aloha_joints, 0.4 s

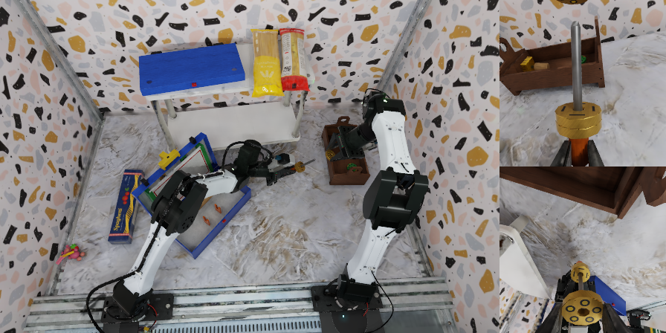R joints -11 116 112 -85 -28 68, 397 -302 174, 12 46 -88, -97 -15 -20, 36. L joints -40 143 97 23 42 27, 407 -187 71, 9 -96 -27, -98 -4 -19, 15. Camera -121 -12 949, 53 -3 -85, -5 -100 0
[-0.697, 2.490, 1.690, 0.406, 0.735, 0.473, 0.16, -0.197, 2.022, 1.953, -1.477, -0.486, 1.186, 0.38]

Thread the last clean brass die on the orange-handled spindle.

[-0.697, 2.490, 1.690, 0.406, 0.735, 0.473, 0.00, -0.170, 1.952, 1.854, -1.402, -0.601, 1.221, 0.00]
